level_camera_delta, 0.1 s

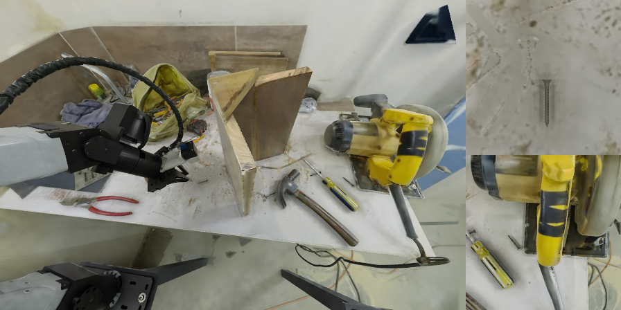R 384 143 125, 4 89 46, 99 1 -11, 93. L -162 388 179, 48 87 12, 26 -1 -96, 17. Camera 457, -5 84 54, 100 6 0

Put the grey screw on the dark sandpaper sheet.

R500500500500500500501 L512513503500500500501
